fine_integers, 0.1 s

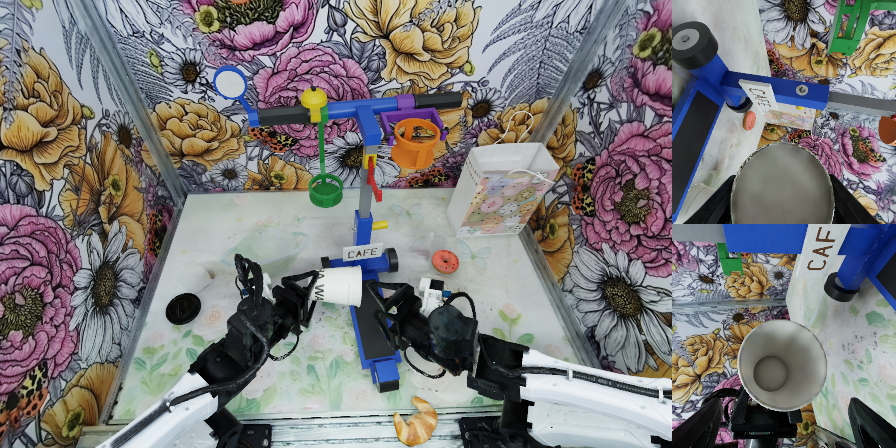R 209 -22 227, 72 64 -27, -20 -18 -96, 91. L 254 109 216, 78 -59 -22, 23 -5 97, 64. Camera -109 72 860, 64 -2 -77, -3 -100 0
20935,-2175,22735,-17242,7724,-5848,9079,25387,10894,21638,15964,8940,5888,6365

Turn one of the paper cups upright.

21089,-960,23912,-16007,8139,-5757,9420,25277,10440,23039,15353,8471,5683,6226
